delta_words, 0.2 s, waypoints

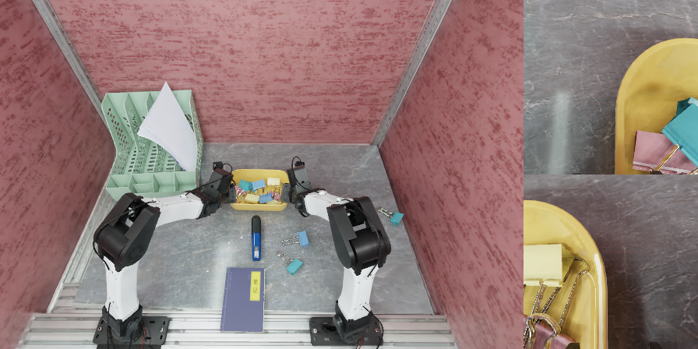R 113 841 571, -10 76 64, 99 16 -4, 40. L -129 835 575, 12 69 71, 99 -17 -1, 40. Camera 886, 0 79 61, 100 0 0

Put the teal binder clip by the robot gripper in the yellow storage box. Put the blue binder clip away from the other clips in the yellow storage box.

R left 5 up 70 away 2 tipaway 4 tipleft 1 open 1 L right 6 up 65 tipaway 3 tipright 2 open 1
